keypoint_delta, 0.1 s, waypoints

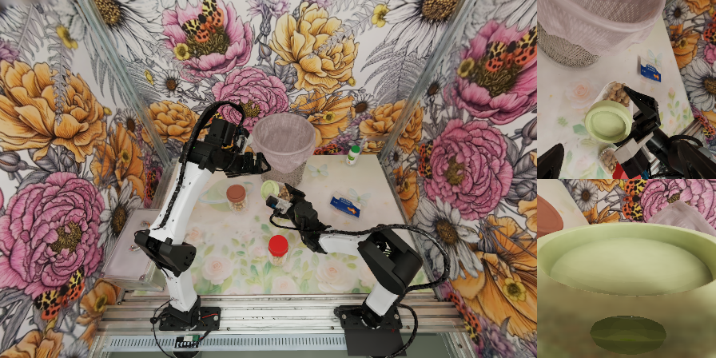R 43 733 505, -42 16 90, 56 -73 39, 81. L -48 570 491, 60 72 35, 80 -51 -32, 95. Camera 909, -1 78 62, 100 1 0

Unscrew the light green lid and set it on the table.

R499466499503456516497482491 L500501500499499499500499500
